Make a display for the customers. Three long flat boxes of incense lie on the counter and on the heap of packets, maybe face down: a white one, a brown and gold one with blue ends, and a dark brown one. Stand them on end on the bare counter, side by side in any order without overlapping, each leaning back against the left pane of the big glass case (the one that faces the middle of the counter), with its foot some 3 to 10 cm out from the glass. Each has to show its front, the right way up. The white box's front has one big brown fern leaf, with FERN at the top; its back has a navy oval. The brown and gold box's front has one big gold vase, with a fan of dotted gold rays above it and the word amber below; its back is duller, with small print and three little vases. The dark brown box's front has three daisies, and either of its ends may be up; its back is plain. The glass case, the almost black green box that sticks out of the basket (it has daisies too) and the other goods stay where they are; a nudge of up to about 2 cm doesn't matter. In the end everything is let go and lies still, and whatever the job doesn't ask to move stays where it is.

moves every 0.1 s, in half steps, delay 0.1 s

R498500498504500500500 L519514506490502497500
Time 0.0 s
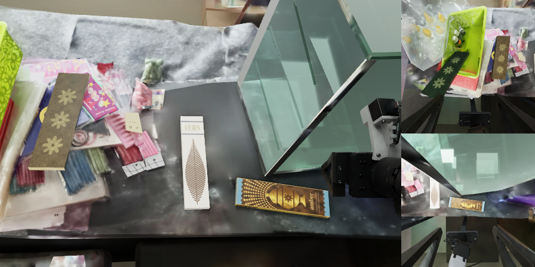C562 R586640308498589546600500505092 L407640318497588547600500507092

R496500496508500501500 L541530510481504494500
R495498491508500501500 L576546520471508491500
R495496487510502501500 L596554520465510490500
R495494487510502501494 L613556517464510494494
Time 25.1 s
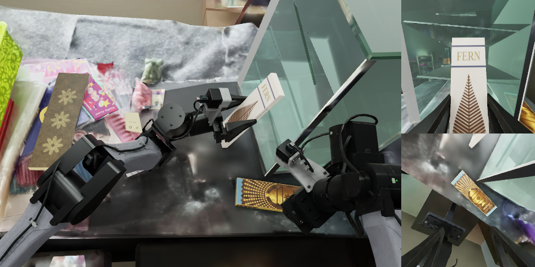C562 R576669302498598521577488563084 L558678358595475521522501402058

L502496496500502500525
L500496498500500500519
L485474509511496493500
L472466523517492490500
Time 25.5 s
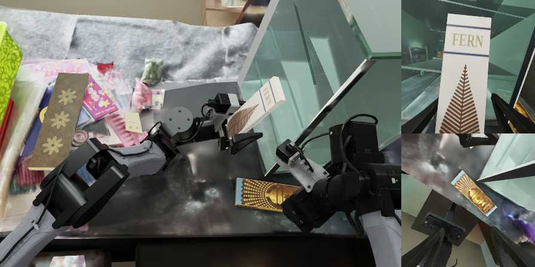C562 R576669302498598521577488563084 L562683354597482518517493402082

L467462527519490488500
L446432519522492484500
L427404511524494482500
R500508504498500498500 L405384506530492481500
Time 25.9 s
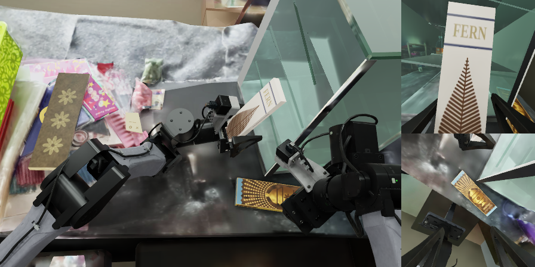C562 R576669302498598521577488563084 L561689352598488518516488402082

R501514506497500494500 L393344509541490476500
R483528506491484487500 L373346527536478482505
R466542503486468480500 L361372540527466491505
R451554505481454474505 L356396534522460500506
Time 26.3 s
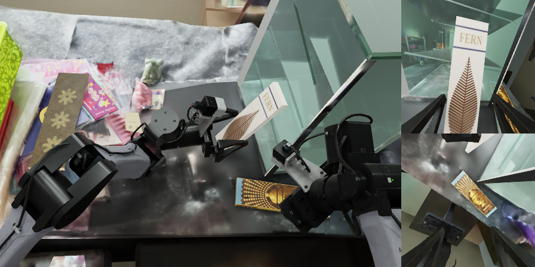C562 R572671302498598519570488570084 L549683349598493520519485403086

R451558509481448470505 L361410526522458504500
R451556527483450466506 L361418518521452508500
R448550541487450467500 L359422518523448512500
R450556555488450465500 L352426515523444514500
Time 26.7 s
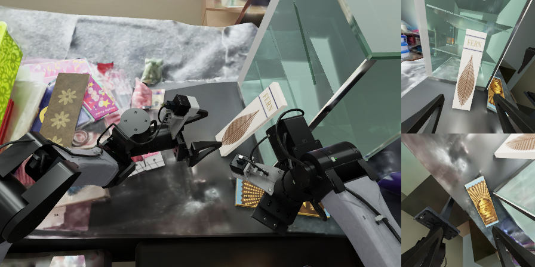C562 R563679304506600508549490587090 L534681345595505531531481407089

R453562566486450464500 L346430516524440517500
R464562579488454465500 L345434518526438519500
R473562584489456467500 L351440521528438519500
R490550579493460471500 L368444529530444517500
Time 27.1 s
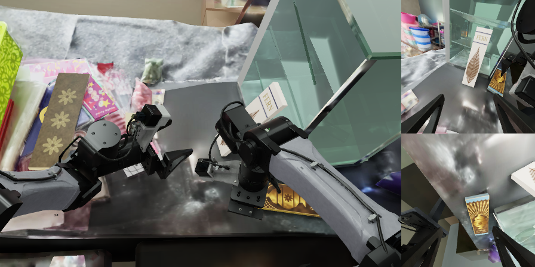C562 R555691312520598499525496597091 L515679338586519548551483416089

R501542572492464475500 L384446534531450513500
R507522549496474481500 L413448541529462507500
R509508527499482486500 L437444544530472503500
R511498511499490488500 L455440546532478499500
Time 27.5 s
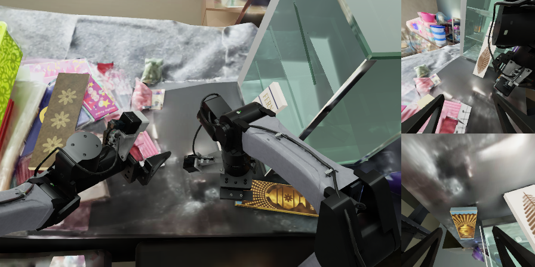C562 R553698322527596499510498599091 L503680336575527560565489424089

R511496507499494488500 L460436542532482497500
R513494495497498490500 L469428543533486491500
R514492483495500491500 L478424542533490487500
R512494483493500491500 L478424542533490487500
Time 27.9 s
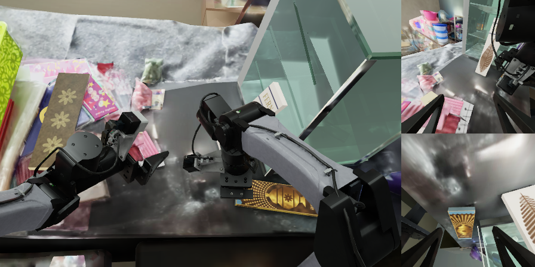C562 R553698322528596500509497600091 L503681336573529561566490426089

R514494483493500491500 L478424542533488487500
R514494483493500491500 L475424544533488487500
R512494483493500491500 L475424544533488487500
R514494483493500491500 L475424544533488487500
R514494483493500491500 L475424544533488487500
R514494483493500491500 L475424544533488487500
R512494483493500491500 L482424538533490487500
R514494483493500491500 L489426531533492489500
R512494485495500491500 L489426531531492489500
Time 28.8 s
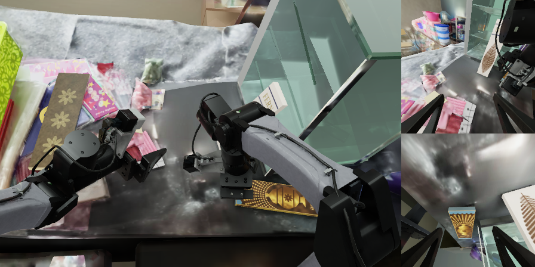C562 R553698322528596500509498600091 L501681338573528563567490427089

R512494485495500491500 L489426531531492489500
R512494485495500493500 L489426531531492489500
R513494487495500491500 L489426531531492489500
R511494487495500491500 L489426531531492489500
R512494485495500491500 L491428529531494489500
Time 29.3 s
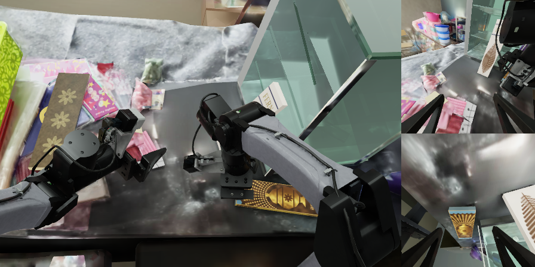C562 R553698322528596500509498600091 L500680339572527564568492427089

R511494487495500491500 L494432523527496487500
R513494487495500491500 L500440516523498488500
R513494487495500493500 L503448510519498490500
R511494487495500493500 L503454510515498489500
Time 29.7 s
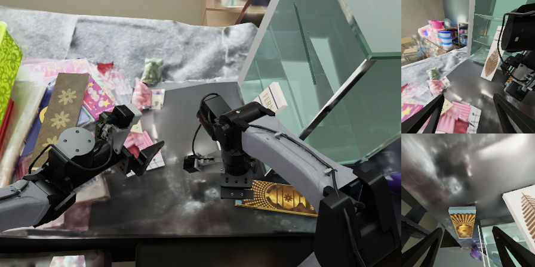C562 R553698322528596500509498600091 L499677340571523566569495428089

R511494487495500491500 L503456508515498489500
R511494487495500491500 L503456508515500489500
R511494487495500493500 L503456508515500489500
R511494487495500493500 L503456506513500491500
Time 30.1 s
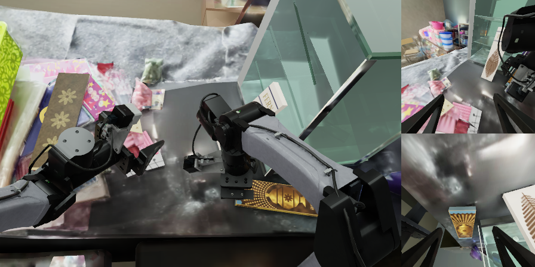C562 R553698322528596500509498600091 L499677341571522567569495428089

R511494487495500493500 L503458506513500491500
R511494487495500491500 L503458506513500491500
R511494487495500491500 L503458506513500491500
R511494487495500493500 L503458506513500491500
R511494487495500493500 L503458506513500491500
R511494487495500493500 L503460506513500491500
R511494487495500493500 L502468504511500493500
R511494487495500493500 L500478502507500495500
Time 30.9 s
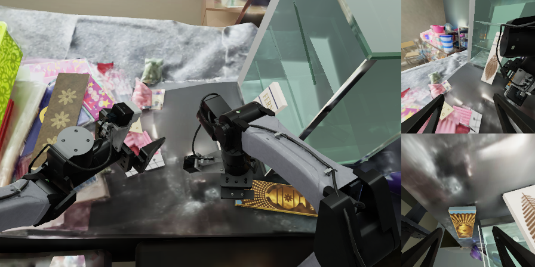C562 R553698322528596500509498600091 L500674341571518567569496428089

R511494487495500493500 L500488502
R511494487495500493500 L500492502
R509494489497500494500 L498492502
R507496493499500494500 L498492502
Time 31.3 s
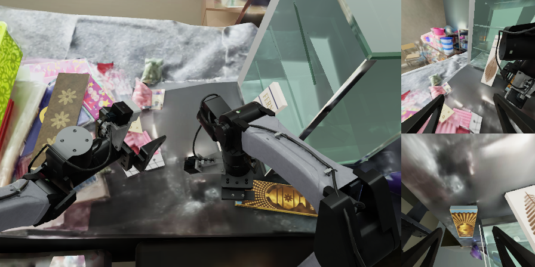C562 R554697321529596498509499600091 L500673342572517568569496428089

R504496496 L498492502
R504496498 L500494500
R504498500 L500494500
R504498500 L500494500
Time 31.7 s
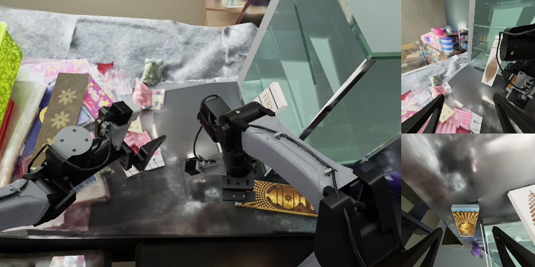C562 R554697320530595497509500600091 L500672342572516568569497428089

R504498500 L500494500
R512514505504498498500 L500496500
R519530510506496499500 L500500500500500500500
R523548506504494496500
R523556506502494496500
R519556510504496496500
R517558508504496498500
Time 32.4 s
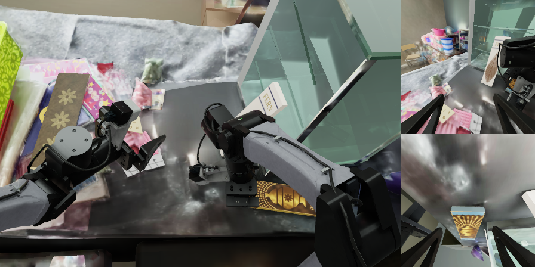C562 R558703318532595496508502600091 L500672342572516568569497428089

R517558508
R518558506
R511552509502496498500
R509550509
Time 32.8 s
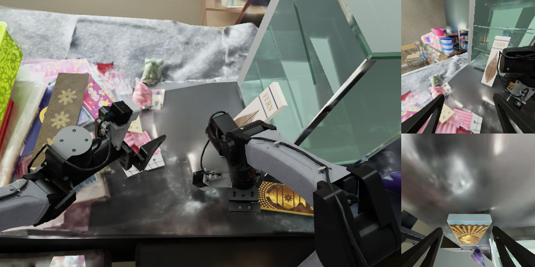C562 R561710317532595496508501600091 L500672342572516568569497428089

R505542511
R507534509500498500500
R506532505
R506530503
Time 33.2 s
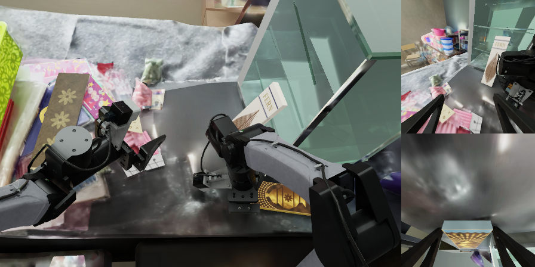C562 R561711318532595498508500600091 L500672342572516568569497428089

R504530500
R504530500
R502522502500500502500
R500514504
R500516504
R500516504
R500516504
R500516504
R500516504
R500514504
R500514504
R500514504
R500514504
R500514504
R500514504
R500514504
R500514504
R500514504502500500460
R500514502500500500460
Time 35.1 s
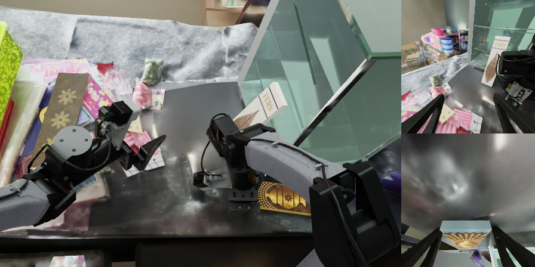C562 R561711319532595498508499600081 L500672342572516568569497428089

R500512498498500500476
R498510496498500502480
R498510496498500502480
R498510498498500502480
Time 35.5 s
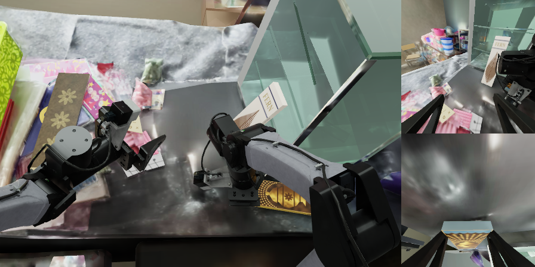C562 R561711320532595499508498600067 L500673342572516568569497428089

R498510498
R498510498
R497484490500502502490
R494456481502504502490
R493434469
R494412457500504504490
R484398456505514507490 L498502500500498502500
R476394457511524509490 L496502502498494502500
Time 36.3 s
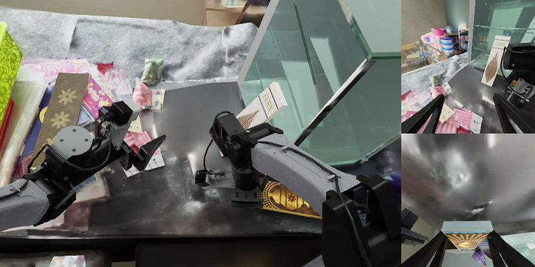C562 R561705317530595500510497599067 L500673342572517568569497428089

R473398469521538510490 L494504497498494502500
R476404481527548511490 L495504491496494502500
R478410496533556511490 L499504488496494502500
R479414504537560514490 L500510484496494502500
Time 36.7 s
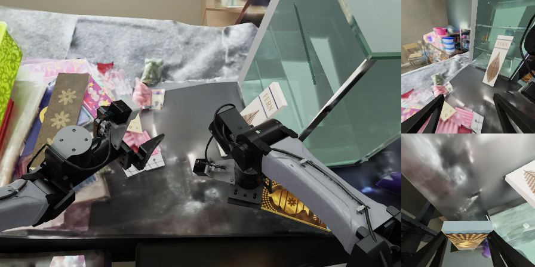C562 R556692315524597507526486596067 L499672342569517570571497430089

R478416514541560516490 L502516482494494501500
R478414522544562519490 L504522476492496501500
R476414534548562521490 L505526474492496503500
R473414544550562523490 L503528472490494503500
